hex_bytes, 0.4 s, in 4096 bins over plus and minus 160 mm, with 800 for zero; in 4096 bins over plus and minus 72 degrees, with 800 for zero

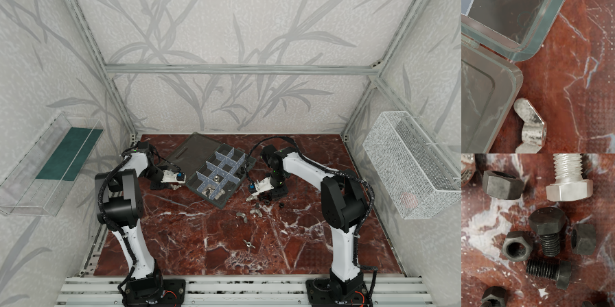R 180 837 467, 0 100 0, -21 0 98, 56. L -262 840 514, 34 93 16, -6 19 -98, 26. Camera 886, 0 77 63, 100 0 0

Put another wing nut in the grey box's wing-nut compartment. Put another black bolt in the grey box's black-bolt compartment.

7FE7FC8DC7FD8047FE62E7C982F8C87FA80380BBAC
